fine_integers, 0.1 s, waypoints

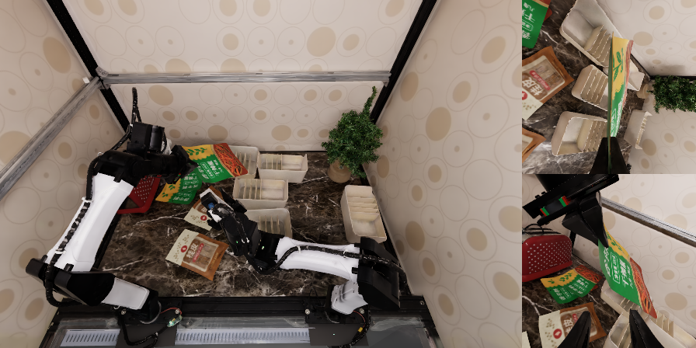R 260 73 316, 88 48 -3, 46 -81 37, 37. L 355 153 344, 57 -44 -69, 32 -65 69, 2. Camera -123 -58 889, 63 0 -78, 0 -100 0
25999,7264,31643,-19864,-9294,-21259,3672,35455,15285,34415,23103,6995,5972,169

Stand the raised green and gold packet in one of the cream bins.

26308,7268,32888,-19411,-9049,-21491,3720,35455,15285,34415,23103,6995,5972,0
